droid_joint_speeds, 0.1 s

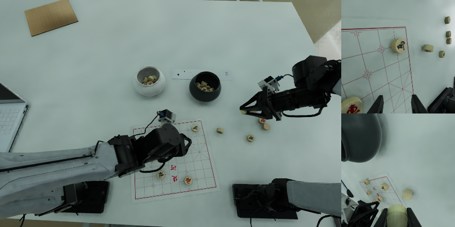R joints -11 91 59 -59 -38 11, 275 -258 104, 10 62 -78, -36 -71 -61, 25. L joints -65 92 37 10 0 -70, 166 -47 55, 30 -64 -71, -3 -75 67, 36. Camera 58 -3 561, 40 1 -92, 2 -100 -1

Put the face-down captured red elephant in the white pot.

[0.54, -0.11, 0.04, 0.27, 0.10, 0.33, 0.86, -0.07, -0.39, 0.04, -0.62, 0.10, 0.56, 0.62]
